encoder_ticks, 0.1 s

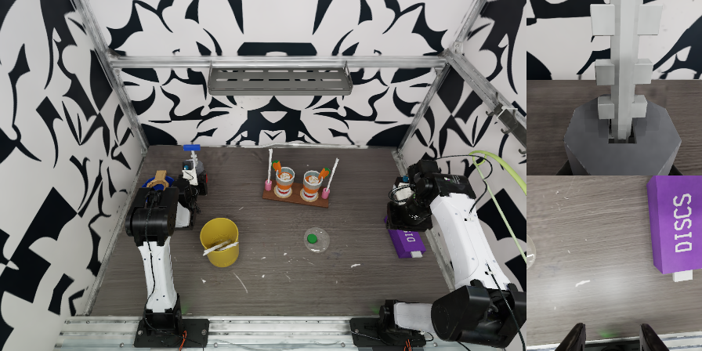R joints -7 75 76 -82 0 0, 233 -331 196, 17 -2 -98, -11 -99 0, 40. L joints 0 123 50 64 4 -1, 531 299 72, 98 -6 -19, -6 -100 2, 48. Camera -151 59 883, 64 -1 -77, -1 -100 1
1966,2900,2912,1117,2044,2047,40,2043,3451,2621,2782,2098,2039,48

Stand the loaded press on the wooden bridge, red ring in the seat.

1966,2900,2912,1117,2044,2047,40,2117,3328,2591,2744,2175,2053,5
